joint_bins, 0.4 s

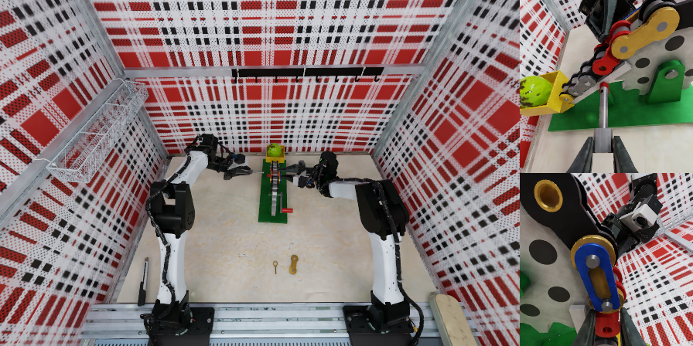R joints 13 132 82 44 -73 -63, 477 -34 169, 8 100 -2, 55 -2 84, 21. L joints -5 134 118 -51 60 87, 499 109 160, 10 -88 -47, -94 7 -32, 18. Camera -50 52 806, 64 0 -77, -1 -100 -1

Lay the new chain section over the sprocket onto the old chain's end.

127 129 129 126 126 128 18 128 128 128 128 128 128 7
